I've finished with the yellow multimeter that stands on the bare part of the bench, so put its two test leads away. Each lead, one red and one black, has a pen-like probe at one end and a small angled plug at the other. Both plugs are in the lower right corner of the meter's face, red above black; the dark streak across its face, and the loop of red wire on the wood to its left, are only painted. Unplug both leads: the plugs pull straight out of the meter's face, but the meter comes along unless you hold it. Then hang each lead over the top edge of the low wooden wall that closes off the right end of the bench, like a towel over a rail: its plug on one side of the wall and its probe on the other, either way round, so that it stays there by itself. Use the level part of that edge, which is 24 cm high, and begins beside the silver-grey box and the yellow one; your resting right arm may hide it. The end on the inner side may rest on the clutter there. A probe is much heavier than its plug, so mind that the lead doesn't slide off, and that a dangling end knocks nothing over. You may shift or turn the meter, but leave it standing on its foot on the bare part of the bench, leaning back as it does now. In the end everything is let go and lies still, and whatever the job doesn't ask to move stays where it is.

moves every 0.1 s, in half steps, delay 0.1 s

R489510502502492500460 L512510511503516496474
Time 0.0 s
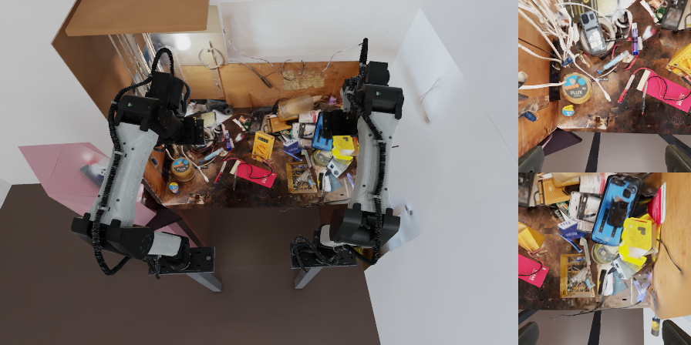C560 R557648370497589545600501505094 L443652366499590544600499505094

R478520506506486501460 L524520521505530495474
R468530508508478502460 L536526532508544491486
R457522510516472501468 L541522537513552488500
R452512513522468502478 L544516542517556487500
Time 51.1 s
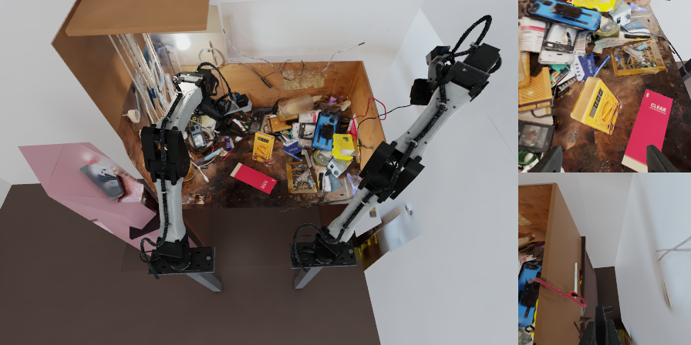C560 R615643400501570571600503496008 L486680399576565492492497400065

R497614493460494516493
R492602490464492515493
R486590491466492515493
R483570492473492513493
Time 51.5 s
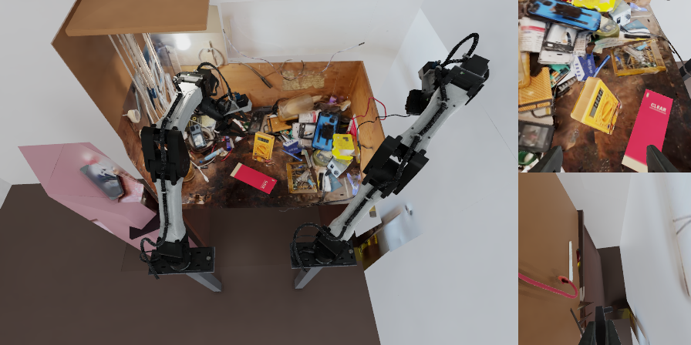C560 R616658400496581558600509495008 L486680399576565492491497400065

R483562492477492512493
R481556492479492512493
R481556494479492512493
R481560494479492514493
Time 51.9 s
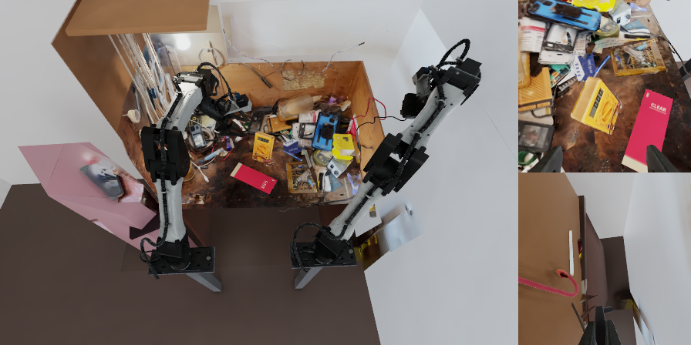C560 R615663400493585553599511496008 L486680399576565492491497400065

R483558494479494514493
R485554493479494512493
R486550491481494512493
R485546493481494512493
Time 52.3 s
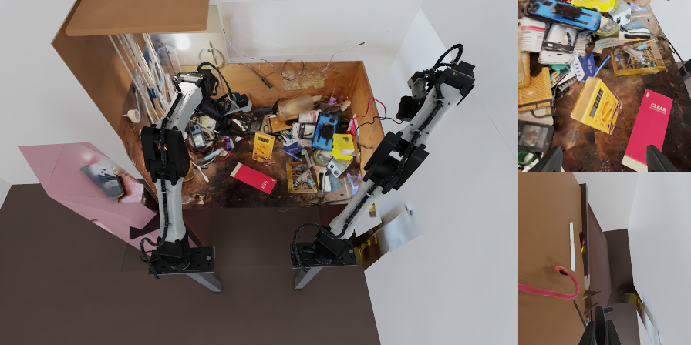C560 R614667400490587548599513496008 L486680399576565492491497400065

R485542493483494511493
R487536493486494509493
R488532491488494510493
R488532491488494510493
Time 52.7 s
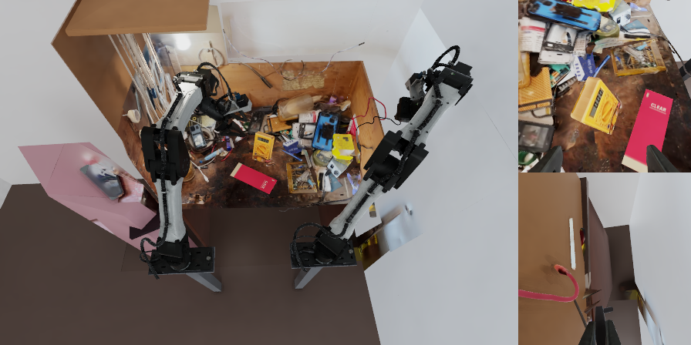C560 R613669400489588546599514496008 L486680399576565492491497400065

R488532491488494510493
R489532492488496510493
R491528494490496508493
R493516494493496505493
R495504497
